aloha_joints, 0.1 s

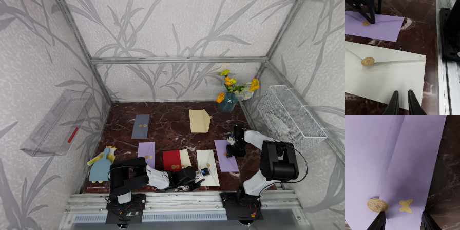R joints -5 94 50 -50 -1 -5, 241 -323 14, -6 3 -100, 0 -100 -3, 49. L joints -76 100 35 31 0 1, 101 -110 45, 19 -81 -56, -97 -23 0, 14. Camera -120 60 886, 63 -1 -78, -2 -100 0
[-1.321, 1.749, 0.618, 0.537, 0.007, 0.010, 0.15, -0.086, 1.643, 0.881, -0.880, -0.021, -0.096, 0.52]

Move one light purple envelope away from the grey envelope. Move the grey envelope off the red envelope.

[-1.322, 1.752, 0.618, 0.540, 0.006, 0.010, 0.14, -0.085, 1.635, 0.882, -0.891, -0.023, -0.096, 0.66]
